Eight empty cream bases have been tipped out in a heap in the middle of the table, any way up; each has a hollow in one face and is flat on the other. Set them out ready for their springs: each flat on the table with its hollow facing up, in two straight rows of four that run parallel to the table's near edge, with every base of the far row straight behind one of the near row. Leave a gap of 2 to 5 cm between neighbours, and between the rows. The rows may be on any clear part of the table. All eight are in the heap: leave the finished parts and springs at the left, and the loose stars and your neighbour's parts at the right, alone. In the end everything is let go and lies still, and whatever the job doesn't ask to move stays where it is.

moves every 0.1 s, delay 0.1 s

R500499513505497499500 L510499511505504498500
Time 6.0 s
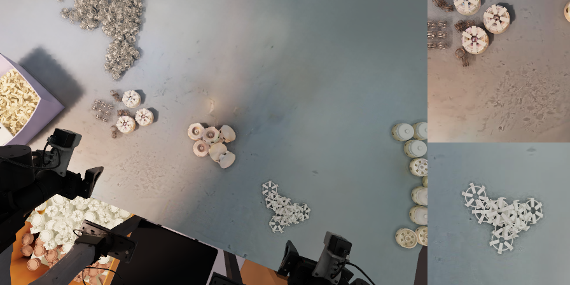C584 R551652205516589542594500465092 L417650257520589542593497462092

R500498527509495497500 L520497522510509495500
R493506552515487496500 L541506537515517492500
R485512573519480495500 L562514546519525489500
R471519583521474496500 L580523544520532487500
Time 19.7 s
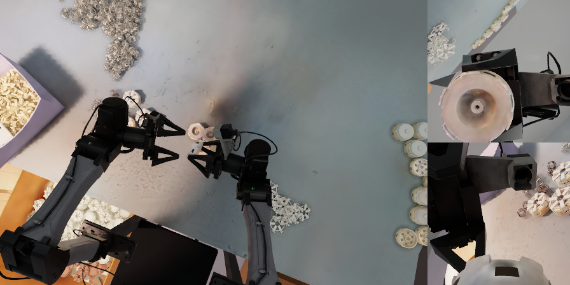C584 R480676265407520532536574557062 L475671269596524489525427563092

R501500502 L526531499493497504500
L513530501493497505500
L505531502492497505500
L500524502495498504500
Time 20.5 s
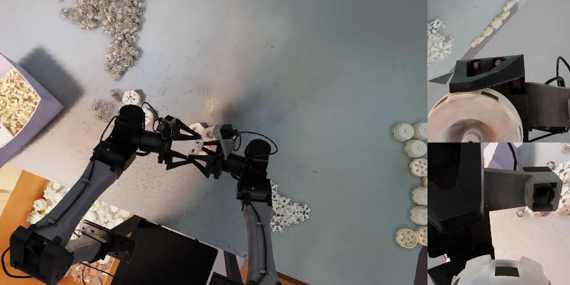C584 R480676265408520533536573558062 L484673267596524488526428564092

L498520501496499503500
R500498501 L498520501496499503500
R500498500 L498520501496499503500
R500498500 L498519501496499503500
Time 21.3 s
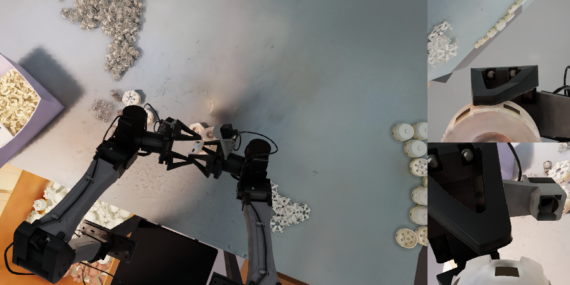C584 R480676265408521533538573557062 L484677266596525487527431567092

R500498500 L499504502
R500498500 L499503502
R500498500 L499503502
R500498500 L499503502
R500498500 L499503502
R500498500 L499503502
R500498500 L499503502
R500498500 L499503502
R500498500 L500503501
R500498500 L500502501
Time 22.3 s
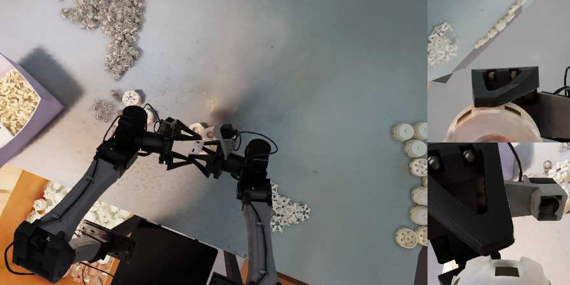C584 R480676265408521533538573557062 L484677266596525487527431567092

R500498500
R500498500
R500498500
R500498500 L500501501500500501460
R500498500 L500501501500500501460
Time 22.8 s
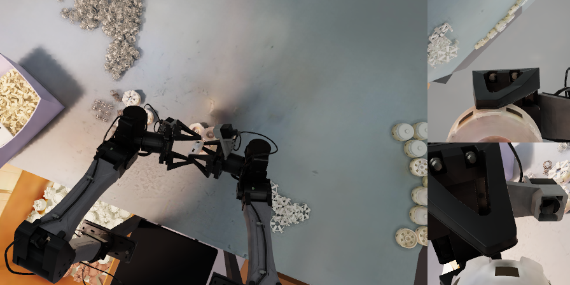C584 R480676265408521533538573557062 L484677266596525487527431567082

R500498500 L500500500500500500479
L500499501500500500490
L500499501500500500490
L500499501500500500490
R499499499500500500524
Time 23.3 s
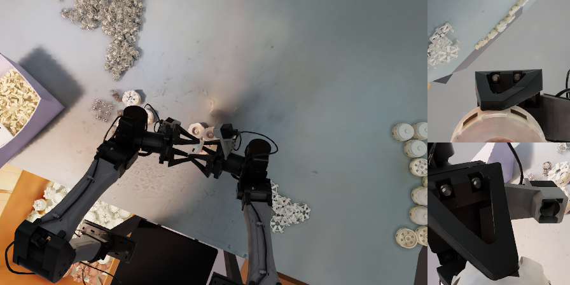C584 R480676265408521534538573557062 L484678266596525487527431567062

R499499499500500500524
R499499499500500500516
L500498500
L500497500
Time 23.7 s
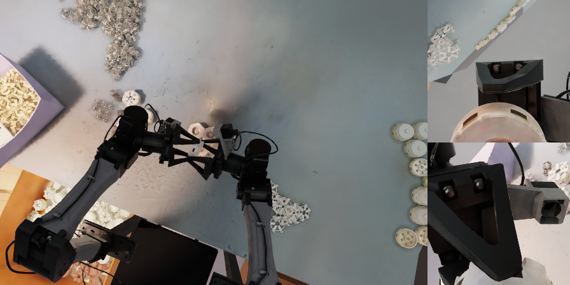C584 R480676265408521533538573557085 L484678266596525487527431567062

L500497500
R509499490499500499500 L491501504505499504490
R518498481498501497500 L482504508510498507490
R534510479498508486500 L477515503520497515490
R547519479499515475500 L473523498530497521490
R552531482500521462500 L473527490537499527490
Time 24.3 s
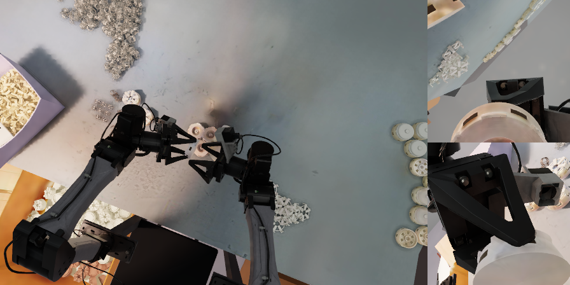C584 R484676262410526536543570557085 L480683268594534492532427560062

R550541483500525453500 L471527486541502531490
R549543477499524448500 L469527485542506534490
R553541472498522447500 L468529484541509537490
R549532473498518452500 L461530484539512539490
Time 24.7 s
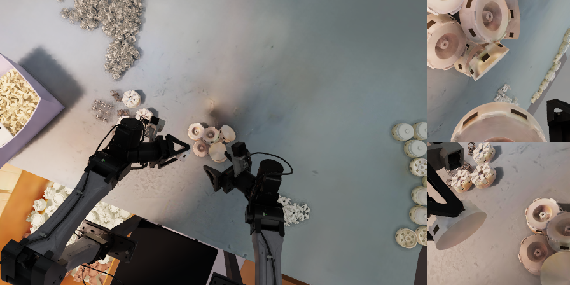C584 R497684258437555555578543546085 L472691265580559509554422530062

R544526475498515458500 L457528485538514541490
R529532490498511470500 L452524485536517543490
R514539503498507481500 L450521486534519545490
R505535506497504490500 L448516486532521545490
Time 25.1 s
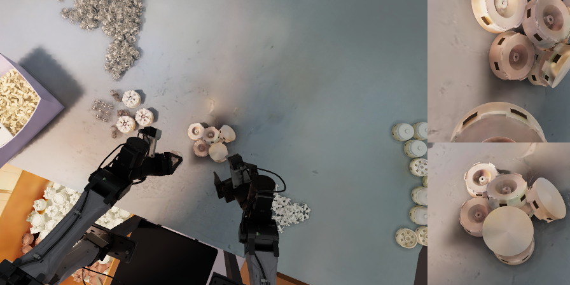C584 R505690253467572561593512536085 L463700260556579524582443495062

R503529506496503496500 L447514486529521545490
R505519503497503498500 L454508489525519539490
R506512502498503498500 L462504492522516533490
R507507502499503498500 L478509500517511521490
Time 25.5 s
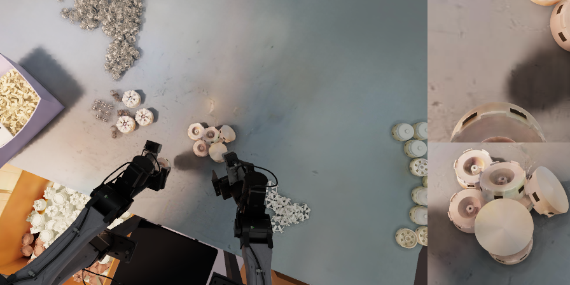C584 R504696254469574560593510535085 L452705254530588537592483466062

R508505502500504498500 L491516506514507512490
R505508502499502499500 L499524508510504504490
R503510502499501500500 L503530508507502500490
R503511502 L501527504504500501490
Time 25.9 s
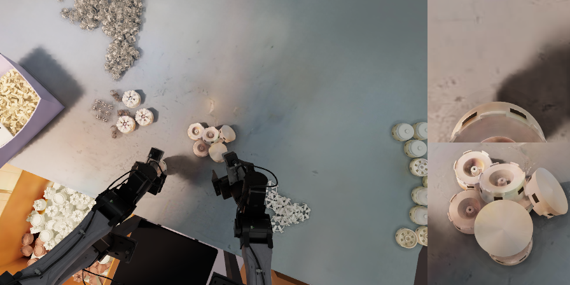C584 R504696254470574560593510535085 L448713253521588541590499457062

R503511502 L499520502503500501490
R503511501 L500508502503499500490
R503511500 L499503500502499500490
R503511500 L499503498500499500490
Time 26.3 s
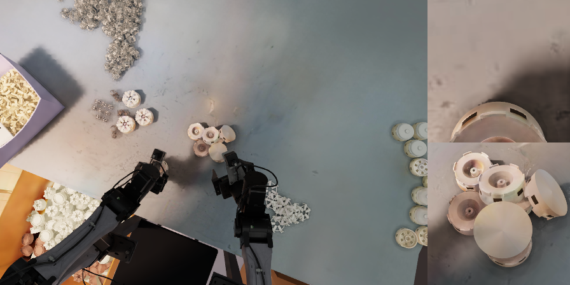C584 R504696255470573561593509535085 L448720253521589541590499456062

R503511500 L500504497
R503511500 L500504497
R503511500 L500504497
R503510499 L499503497
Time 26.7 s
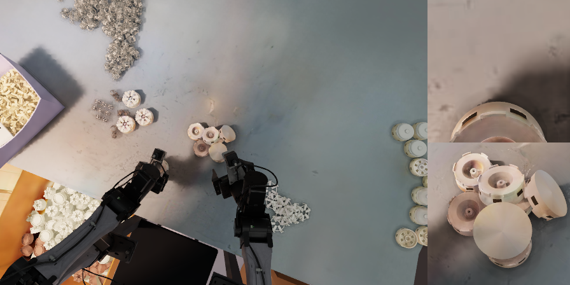C584 R504696255470573561593509535085 L448720253522588542590499456062

R502508499 L499503496
R502505499 L498503496
R502503499 L499503496
R502503499 L498503496
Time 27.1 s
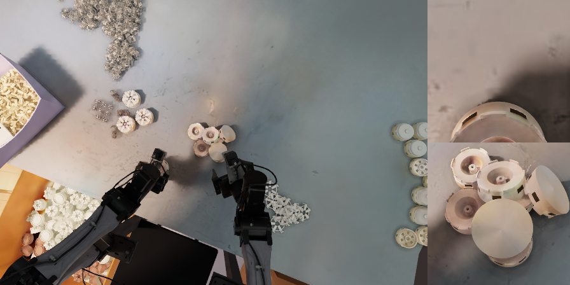C584 R504697255470574560593510535085 L449720253522588542590499456062

R501503499 L498504496
R501503499 L499503496
R502503499 L498504496
R502503499 L498504496
R502503499 L498504496
R501503499 L498503496
R501503499 L498503496
R501503499 L498503496
R502503499 L498503496499499500522
R502503499 L498503497499499500522
R501502499 L498503497499499500514
R501502499
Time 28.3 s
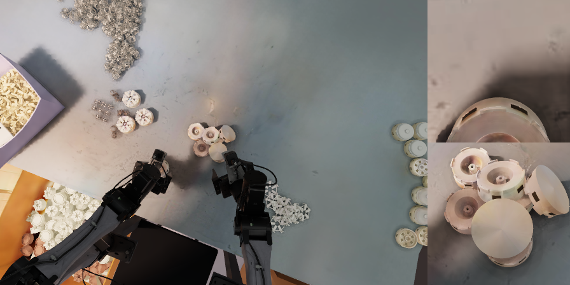C584 R504698255469574560593510535085 L448721252521589541590499456083

R501502499
R501502499
R500497509503501499500 L495490493498500502500
R499493520506502499500 L490480487496500504500
R495505531506503499500 L488461485497499503500
R491515539506503499500 L490443487
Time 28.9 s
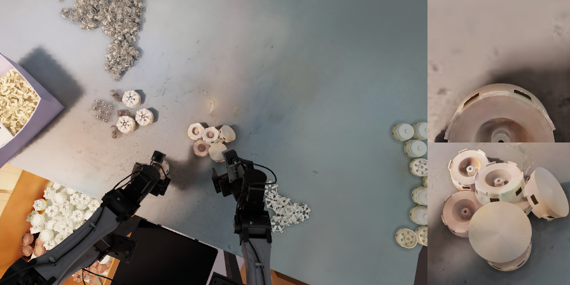C584 R504699257470573561593509535085 L446720250519590538590500456083

R487522541505503499500 L497444495503498498500
R486524539504502499500 L501456500504498497500
R490516533503502499500 L498477500
R493509528503502499500 L498486502502498500500
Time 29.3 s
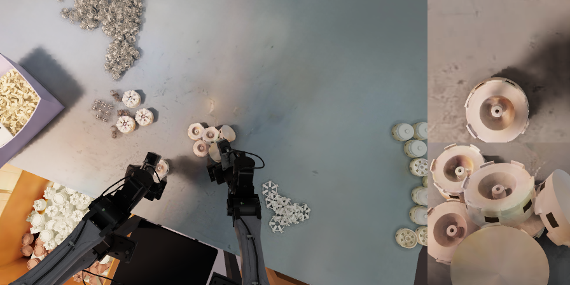C584 R499712265469575559593510535085 L447706249522588541590498457083

R496499520504502499500 L498489502501499500500
R498494514503502499500 L499492501501500500500
R499494507 L500495503
R500498503501501499500 L502497505502501500500
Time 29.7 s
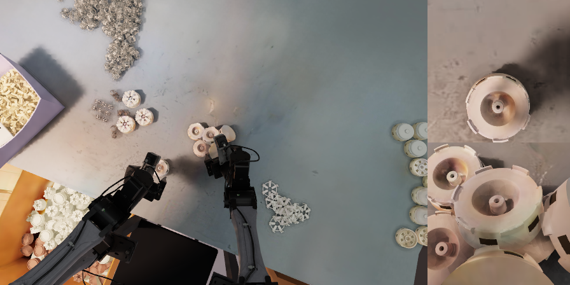C584 R498716268469575559593510535085 L447706249522589541590498457083

R500498503 L502497505
R500499502 L502497505
R500499502 L502495505
R500499502 L502494505
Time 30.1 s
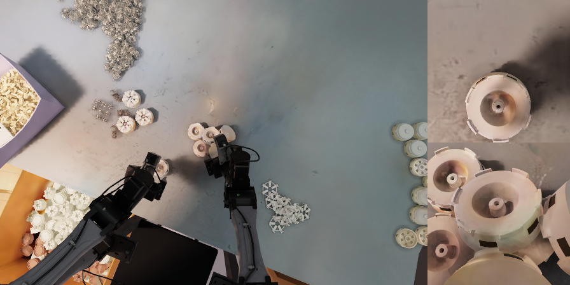C584 R498715269469574559593510535085 L447707249521589540590498457083

R500499502 L502494505
R500499502 L502494505
R500499502 L502494505
R500499502 L502494505
R500499502 L502494505
R500498502 L502495504
R500498502 L501495504
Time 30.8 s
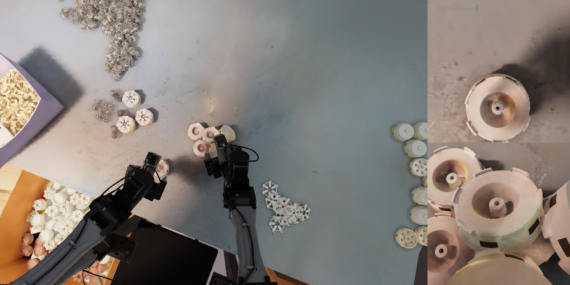C584 R498716269470575559593509535085 L447707249521589540590498456083

R500498502 L501495504
R500498502 L501496503
R500498502 L501496503
R500498502 L501496503
R500498502 L500496503
R500498502 L500496503
R500498502 L500496503
R500498502 L501496502
R500498501 L501496502
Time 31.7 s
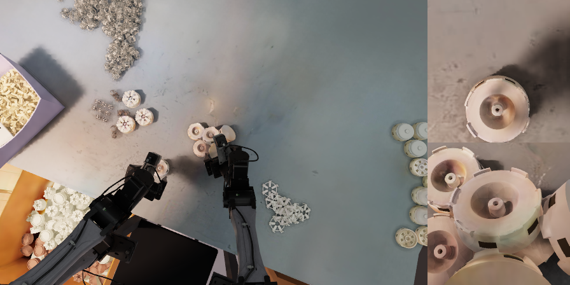C584 R498716269470575559593509535085 L447706249522589541590498456083

L501496502
L500496503
L500496503
R500499500500500501467 L501496502
R500499500500500501467 L501496502
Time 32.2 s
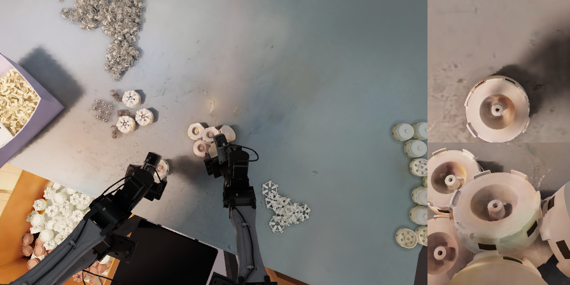C584 R498715269470575560593509535077 L447706249522589541590498456083

R500499500500500500483 L501496502
R500499500500500500491 L500496503
R500499500500500500491 L501496502
R500499500500500500491 L501496502
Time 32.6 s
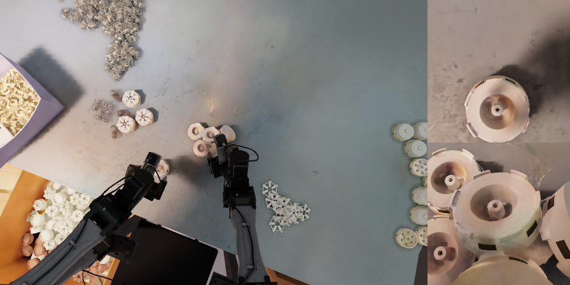C584 R498715269470575560593509535062 L447706249522589541590498456083

R503487494499499499490 L503497498498500497500
R507475488498499499490 L505498494496500495500
R507460485 L512497491487495489507
R506446483500497500490 L519497488480491483507
R504447490504497500490 L527489491470484474506
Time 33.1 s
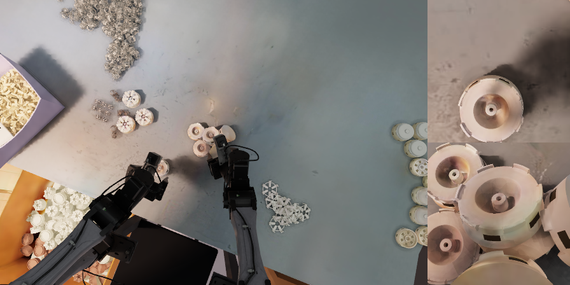C584 R498712267470576557593510534062 L449706249525589538590493457087

R504458495505497500490 L531486490462479468500
R503477494502497500490 L532479492457476465500
R501488492 L533475492455476464500
R495481502505500511490 L532470494453477465500
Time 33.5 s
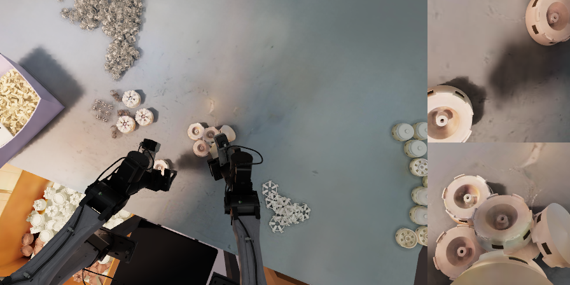C584 R498703268470574561593509535062 L457700252546586522589457482091

R490472513511504521490 L530467495451479466500
R480460521516505537490 L527463497449480467500
R473453524519505550490 L524459499448482468500
R469445516517500556490 L520457501447484468500
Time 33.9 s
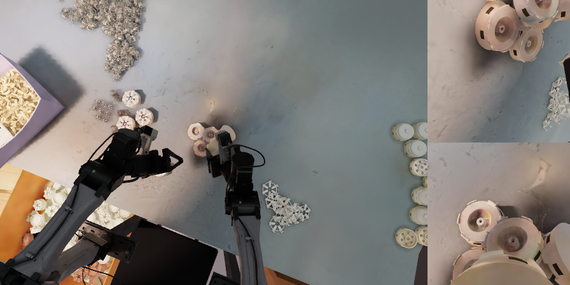C584 R495698272461563567592524531062 L464691258569572505570432522091

R468439508516495558490 L517454503447486469500
R470441495511487554490 L512454506448488470500
R472445485508482551490 L508454509449491472500
R477454476504478544490 L506459514459493475500
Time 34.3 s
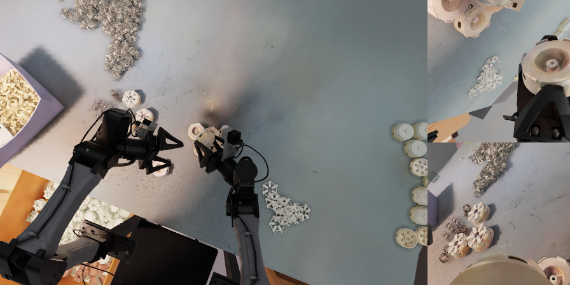C584 R486684275437526573568564536062 L468680264587549493543432560091

R479462470501476538490 L505464519468495479500
R485475471498478528490 L514473509480497484500
R490484474497482520490 L524478503490499488500
R496494481497489511490 L534500497493499494500
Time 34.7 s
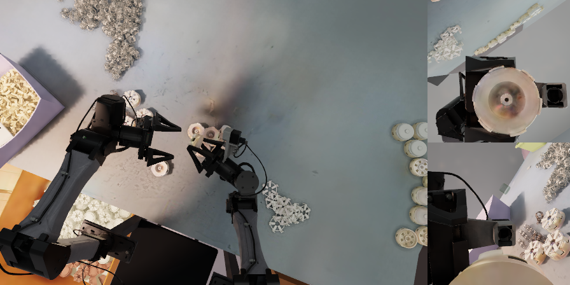C584 R480674271420500560533584544062 L470673271594532492527443578091

R500502488497494505490 L540518492492500498500
R502505493498497502490 L534521489492501500500
R504505496 L524519491493501501500
R504502496500499500490 L511516494493500501500
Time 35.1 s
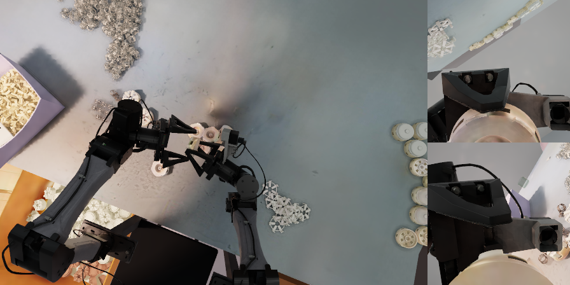C584 R478672268417495556524587544062 L481675269595530490526445579091

R504498495502499500490 L505515493493501501500
R503501497501500499490 L501509493494501501500
R502506498499500499490 L500504494495501501500
R502506498 L500504494495501501500
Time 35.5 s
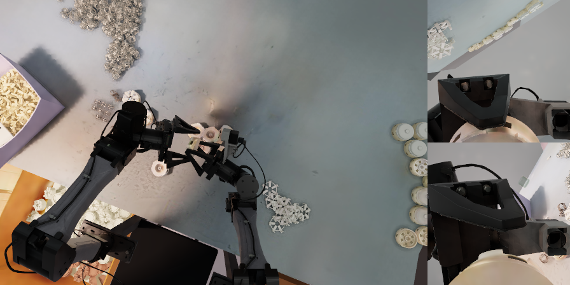C584 R478672268417495555523587543062 L483676269595530490526445580091

R502506498 L500504493495501501500
R503506498 L500504493495501501500
R503506498 L500504493495501501500
R503506498 L500503493495501501500
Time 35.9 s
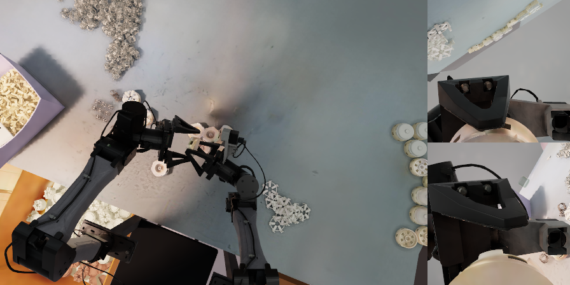C584 R478672268417495555523587543062 L483676269595530491525445580091

R502506498 L500503492495501501500
R502506498 L500503492495501501500
R502506498 L500503492495502500500
R502506498 L500503492495502500500
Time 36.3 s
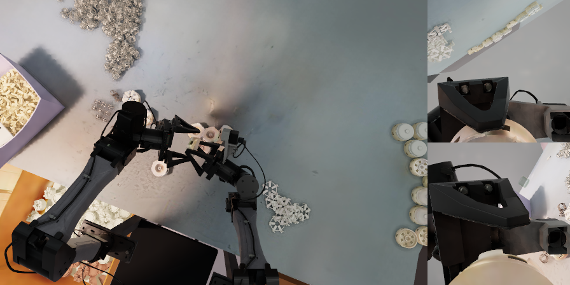C584 R478672268417495555524587543062 L483677270595531491525445580091

R502506498 L500503492495502500500
R502506498 L500503492495502500500
R502506498 L500502492495502500500
R502505498 L500502492495502500500
R502503499 L500503492495502500500
L500502492495502500500
L500503492495502500500
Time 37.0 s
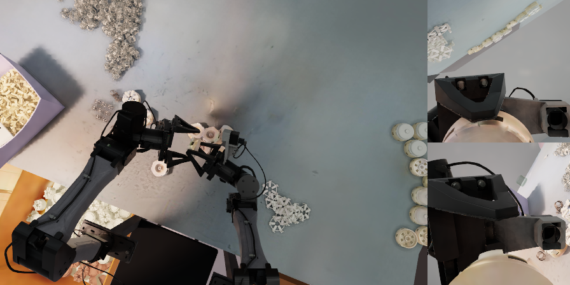C584 R479674268417496556524587542062 L483677270595531491525445580091

L500502492495502500500
L500502492495502500500
L499500486493502500500
L498498481490503500500
L498499480490503500500
L498497481491503500500
L499496483493503499500
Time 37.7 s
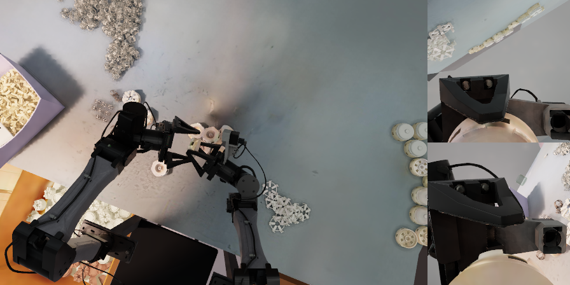C584 R479674268417496555524587542062 L483678269594532490526448582091

L499494484494503499500
L499495485494504499461
L499494485495504499461
L499494485495503499480
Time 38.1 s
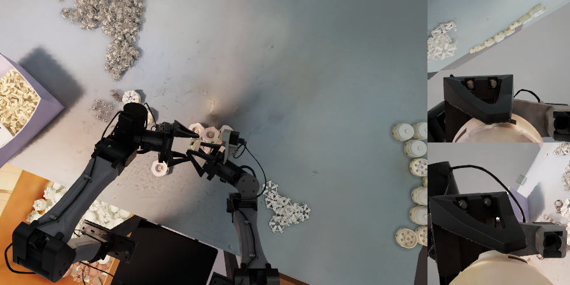C584 R479674268417496555524587542062 L483678268594532490526450582068

L499493486495503498490
L499493486495503498490
L499494486496504499490
R500500500501500500524 L499493486496504498490
R500500500501500500524 L499493486495503498490
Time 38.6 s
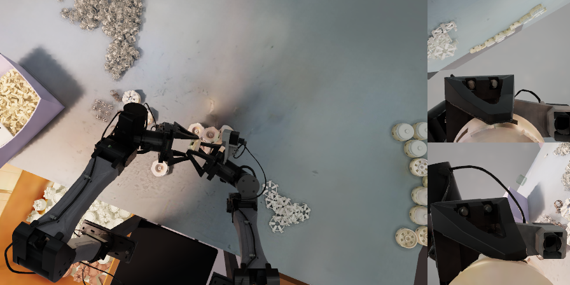C584 R479674268417496555524587542065 L483678268594532490526450583063

R500499500501500500516 L499493486496503498490
L499493486496503498490
L499493486496504498490
L499492487496504498490
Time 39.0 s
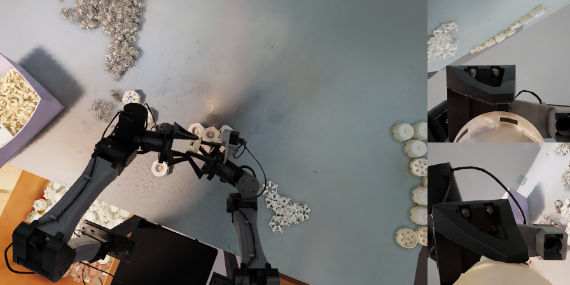C584 R479674268417496555524587542085 L482678268594532490526451583063

R507494495 L490493492503502502490
R514488489502499499500 L480495498511501506490
R528495497496503496500 L474509488520503514490
R538498507491506494500 L472521478528504522490
R539516522483512491500 L470528466533507528490
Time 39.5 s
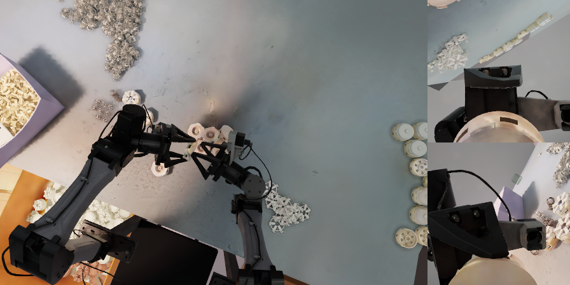C584 R485676268418500557526589538085 L479681266591540492531444577063

R536533533477516488500 L467535459535510532490
R530536531475515486495 L465537455536514535490
R529536527474514484495 L460538457536517536490
R532538517472512482500 L453537461536519537490
